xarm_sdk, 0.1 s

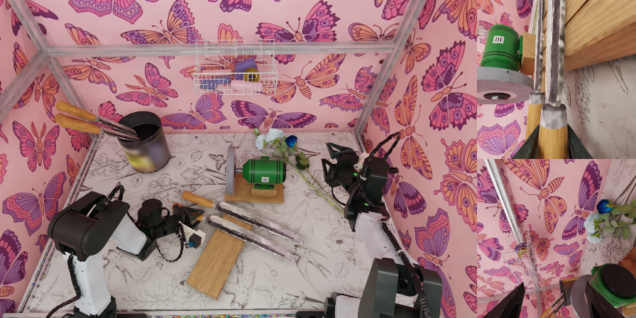R 409 -318 254, 94 28 -18, -19 1 -98, 61. L 326 77 38, 49 -80 -36, -39 17 -90, 25. Camera -119 -51 882, 63 0 -77, -1 -100 -1
right.set_servo_cartesian([409.1, -318.3, 253.5, -100.3, 3.8, -73.9])
right.set_gripper_position(569)
left.set_servo_cartesian([325.9, 77.1, 38.5, -111.5, -13.4, -143.4])
left.set_gripper_position(233)

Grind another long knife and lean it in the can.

right.set_servo_cartesian([409.2, -318.2, 253.6, -100.2, 3.8, -73.9])
left.set_servo_cartesian([319.0, 74.8, 75.9, -111.8, -20.0, -141.5])
left.set_gripper_position(0)
